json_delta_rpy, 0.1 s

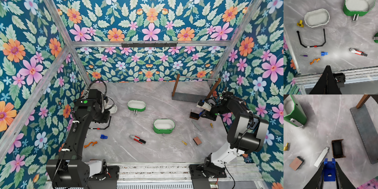R 326 -350 109, 26 43 -86, 88 -48 2, 24. L 252 294 205, 25 -5 -97, -17 -99 0, 0. Camera -114 71 888, 63 0 -78, -2 -100 -1

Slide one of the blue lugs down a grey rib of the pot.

{"right": {"position": {"x": -3.4, "y": 12.5, "z": 2.2}, "rotation": {"roll": 0.1, "pitch": 0.0, "yaw": 1.9}, "grip": 0.00}}
